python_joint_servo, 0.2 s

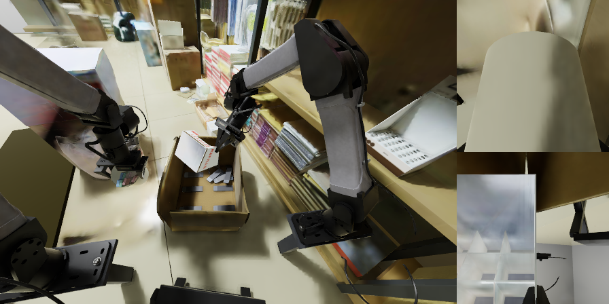R joints 25 131 92 -70 -50 63, 269 -43 -97, -52 61 -60, -75 -66 -3, 2. L joints -14 111 52 -38 -2 -12, 253 262 -189, -12 7 -99, -4 -100 -7, 85. Camera -68 2 277, 64 -16 -75, -15 -98 8
right.servo_j([0.438, 2.290, 1.602, -1.224, -0.865, 1.097])
right.gripper.move(0.002)
left.servo_j([-0.246, 1.942, 0.911, -0.666, -0.030, -0.213])
left.gripper.move(0.085)

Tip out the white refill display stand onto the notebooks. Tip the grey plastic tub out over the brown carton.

right.servo_j([0.415, 2.366, 1.628, -1.273, -1.071, 1.071])
right.gripper.move(0.000)
left.gripper.move(0.044)
